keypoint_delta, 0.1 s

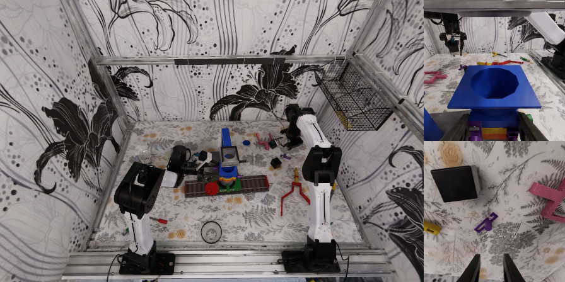R 377 808 632, 8 99 8, -32 -5 95, 27. L 21 748 457, 99 13 -1, -1 0 -100, 54. Camera 897, -1 77 64, 100 1 0

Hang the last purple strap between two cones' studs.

R499521503506498483502504492 L499509499499502540498505460
